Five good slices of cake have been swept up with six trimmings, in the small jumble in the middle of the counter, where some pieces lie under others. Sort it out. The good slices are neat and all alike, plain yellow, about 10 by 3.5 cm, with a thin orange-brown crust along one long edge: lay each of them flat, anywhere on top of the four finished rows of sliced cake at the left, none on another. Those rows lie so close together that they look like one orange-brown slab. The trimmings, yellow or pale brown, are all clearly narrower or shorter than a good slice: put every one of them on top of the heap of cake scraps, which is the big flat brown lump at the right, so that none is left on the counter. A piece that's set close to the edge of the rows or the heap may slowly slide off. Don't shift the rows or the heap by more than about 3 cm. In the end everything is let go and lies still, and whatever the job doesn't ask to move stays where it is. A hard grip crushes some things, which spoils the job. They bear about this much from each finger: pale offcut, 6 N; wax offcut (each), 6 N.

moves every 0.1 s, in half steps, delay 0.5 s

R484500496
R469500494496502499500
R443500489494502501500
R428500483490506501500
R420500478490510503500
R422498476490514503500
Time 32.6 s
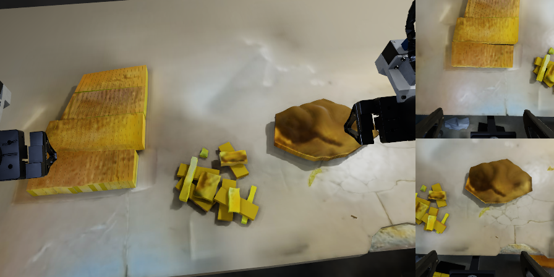C557 R571603323494589546599500513093 L426603307497589546599499510094

R432496477492518501500
R434502478492520503489
R434508480492520503489
R430514479491520505494
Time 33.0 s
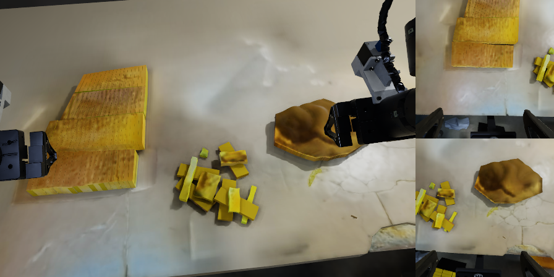C557 R560604322492590543599501517093 L426603307497589546599499510094

R451508486494518503500
R457520489490518501489
R455530488486518498489
R443544487480516497494
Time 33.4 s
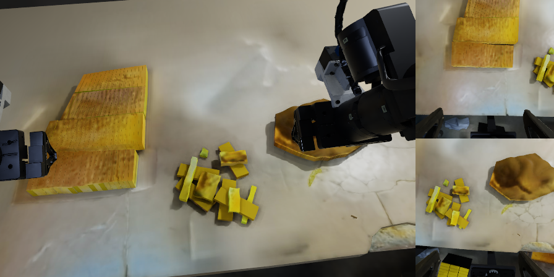C557 R544604319491592539599504515083 L426603307497589546599499510094

R457536489484512498500
R467546490482514496500
R469556488479514493500
R461574487473512491500
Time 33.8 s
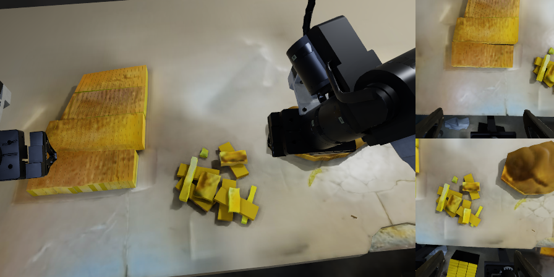C557 R535607317491593535599506511076 L426603307497589546599499510094

R469564492477508491500
R473566493480508496489
R475568491484508500489
R471580490484508500494
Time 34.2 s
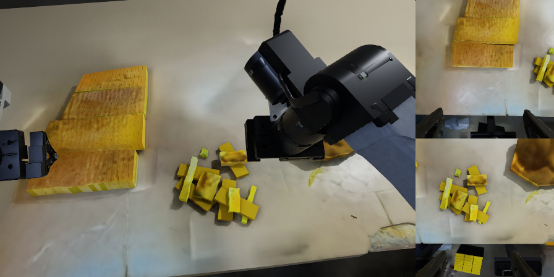C557 R527615316494596526600505505073 L426603307497589546599499510094

R475566493486506500500
R476568497488506500489
R478572499488506502489
R480586497486506500494
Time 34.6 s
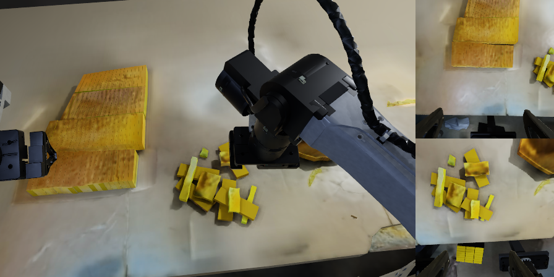C557 R523625315498599517600501502065 L426603307497589546599499510094

R482568498488506500500
R484568498490506501489
R486564500492504501489
R490570497490504499494
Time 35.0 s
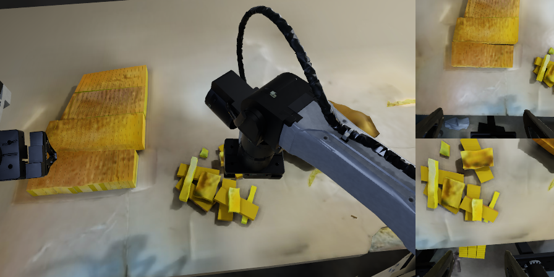C557 R519637315499600510600501498052 L426603307497589546599499510094

R492554497490504499500
R494544497494502499500
R496536498
R501538494
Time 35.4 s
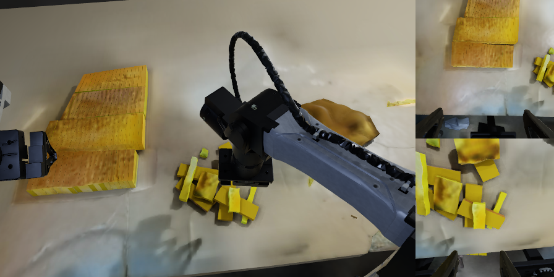C557 R517648315499600505600501496042 L426603307497589546599499510094

R501536494494502499500
R501532494494502499500
R501522494494502499500
R503520492494502497500
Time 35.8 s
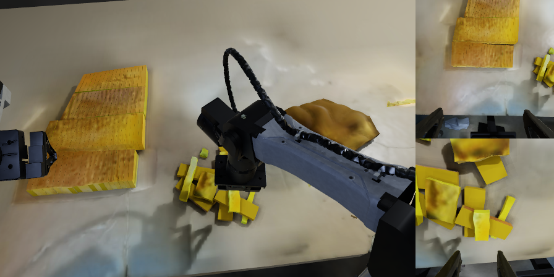C557 R516655316499600503600501495042 L426603307497589546599499510094

R503522492494502497500
R505526489495502495500
R505528489493500495500
R507522489495502495500
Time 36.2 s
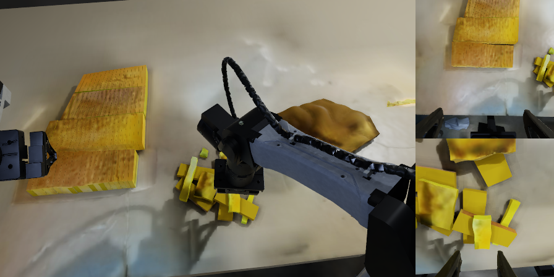C557 R515660316498600503600502495042 L426603307497589546599499510094

R507516491494502497500
R507512489494500497500
R507508491494500497500
R505508489495500495500
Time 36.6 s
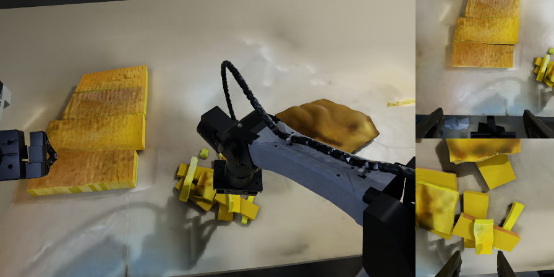C557 R515662316499600502600502495042 L426603307497589546599499510094

R508508487495500495500
R508508487495500495500
R509508489493500495500
R509508489493500495500
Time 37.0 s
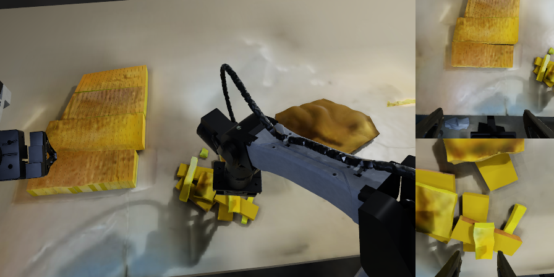C557 R515663316498600503600502495042 L426603307497589546599499510094

R509508489495500495500
R505506489495500495500
R507506489495500495500
R507506489495500495500
R507506489495500495500
R507506489495500495500
R509506491495502495500
R509506491494502497500
R507506491494500497500
R507506489495500495500
R507506489495500495500
R507506489495500495500
R507506489495500495500
R507506489495500495500
R507506489495500495500
R507506491495500495500
R507514489495502495500
R509520489495504495500
R509526489495506495500
R507528491494506497500
R505524495494504497500
R505522495
R503520494
R503518492
R505516491
R505512491
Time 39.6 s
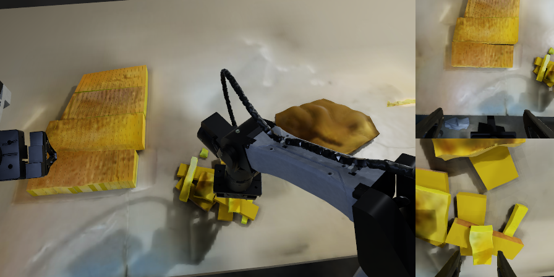C557 R516666315499600501600501493042 L426603307497589546599499510094

R505510491
R505508493
R505508491
R505508491
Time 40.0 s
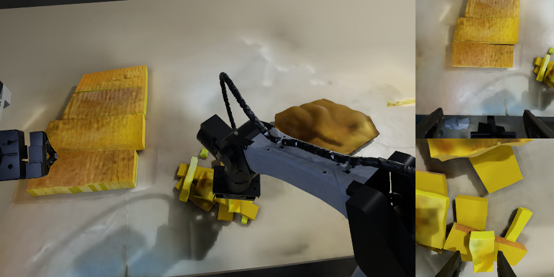C557 R515668316499600502600501493042 L426603307497589546599499510094

R505508491
R505508491
R505508491
R505508491
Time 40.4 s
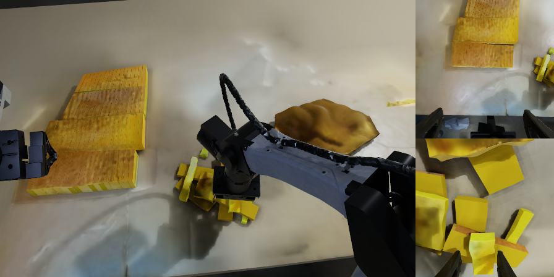C557 R515668316499600502600501493042 L426603307497589546599499510094

R505506491
R505504491
R505502493
R505500495
R505500495
R505500495
R505500495
R505500495
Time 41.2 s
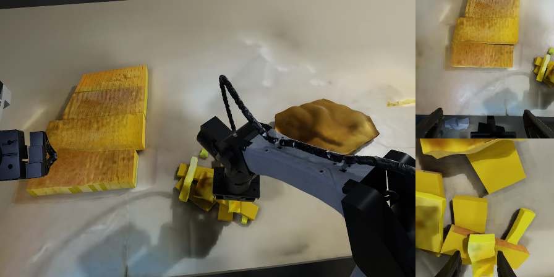C557 R515669315499600501600501492042 L426603307497589546599499510094

R505500495
R505500495
R502500496
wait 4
R500498500500500500473 L516500502498498498500
R500498500500500500473 L530500502
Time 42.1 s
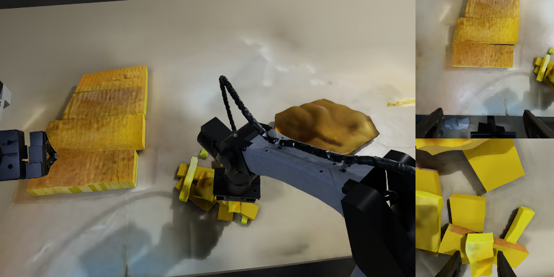C557 R516669315500600500600500492042 L426603307497589546599499510094

R500498500502500500485 L554500503497492496500
L566500500495486495500
R500490502 L575500499493480493500
R500480502 L575498497491474493500
R500476502 L559496497493470493500
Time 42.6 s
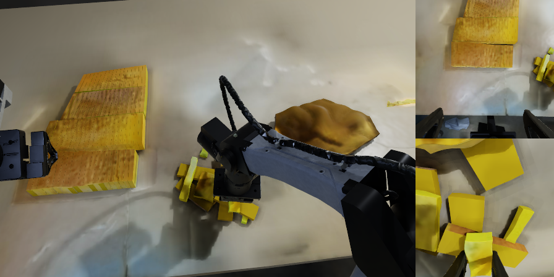C557 R516669314500600499600500492023 L427603307497589546600499509094

R498460504 L559496499495468491500
R495446509 L561498498495466491500
R493434511505500505500 L571496499497466490500
R503428521505498505500 L574494501500466488500
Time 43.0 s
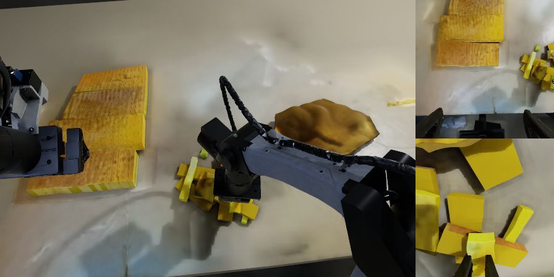C557 R516669314501600499600499492016 L443603308500590543600496508094

R515426524505496505500 L572496503502462486500
R525424529505494505500 L572494505502462484500
R520440521506494503500 L542494503503468490500
R528448530506490503500 L544494506502468488489
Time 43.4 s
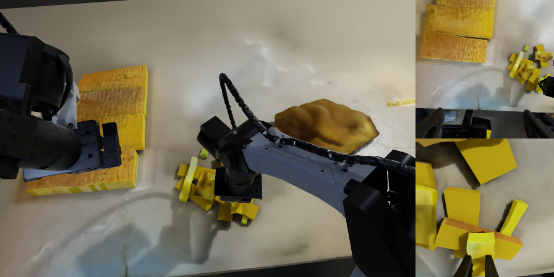C557 R516666314502600497600498492016 L456604309501592540598491517094

R539454541506486503500 L552494507502468486489
R551454557508484503500 L571492509502468482494
R537462545508486503500 L550496506502474488500
R537472543506482503500 L547498508500472486500
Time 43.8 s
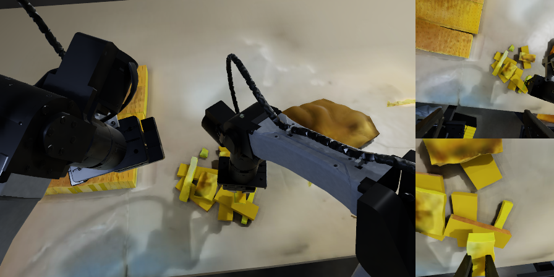C557 R519659318501600497600498491016 L470604309504592540595484527094

R542480548504478501500 L555500511498470484500
R553480561504476501500 L573500513498470482500
R562486570506476501500 L581516510492470483488
R560490568504474501500 L577528510488468484488
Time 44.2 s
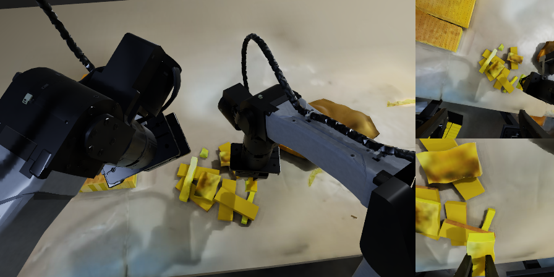C557 R526655323501600498600499492016 L479604309506591540591478535083

R558490566504472501500 L573534511486468486494
R558490568504472499500 L567546509481468488500
R560490566504470499500 L562556506479468489500
R560490564504470499500 L558564505477470493500
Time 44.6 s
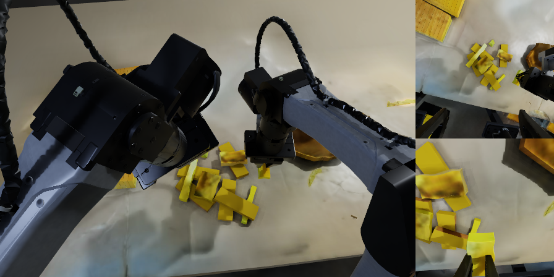C557 R533653330500600498600500498016 L490605310510592539585472545081

R562490566504470499500 L550568504474470497489
R564490567504472499500 L546574504474472501489
R562490564504472499500 L536574499473474503494
R563492562504472499500 L529578498473474505500
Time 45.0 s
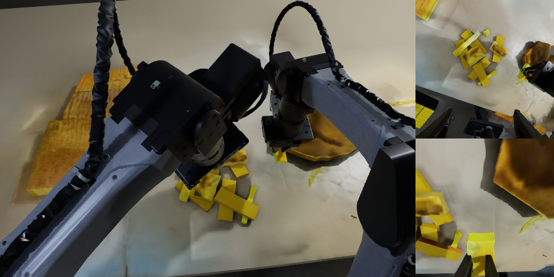C557 R545653342500600498600500507016 L503613312510594531576472559072

R563492562502472498500 L525580495473474507500
R561494562502474498500 L521582497473474507500
R561496560502476498500 L519586496477476505488
R562498554502476496500 L515588496481478504488
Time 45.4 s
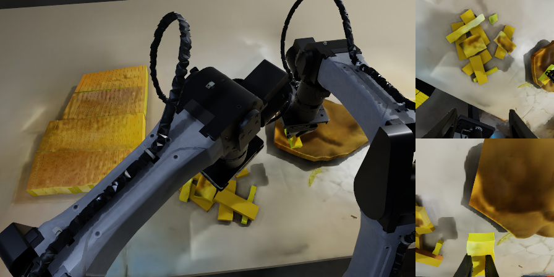C557 R555653352499600499599501516016 L511625314506598520568481571061

R560500552502478496500 L509590495484478502494
R556504549502478496500 L507594495486480502500
R551508543502480496500 L504590497488482502500
R544510534502484496500 L502580498490484503500
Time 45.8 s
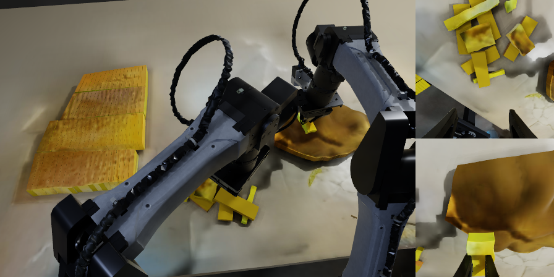C557 R565653363499600501597500525016 L515638314502600509560492580056

R530506518502486498500 L500556500492486503500
R517512510500490498500 L498546498494490503500
R507516507498492498500 L495544495494494503500
R505522509498492498500 L491546491493494505500
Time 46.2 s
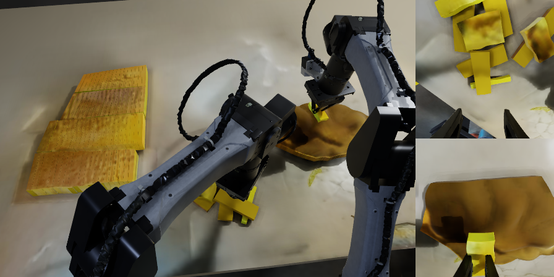C557 R573654371500600503595499531016 L517649314502600504554496584050

R505524509498494500500 L491544491493496505500
R505518509 L491538493493496505500
R505514509 L489536493493496507500
R505516509502496498500 L489536491491496507500
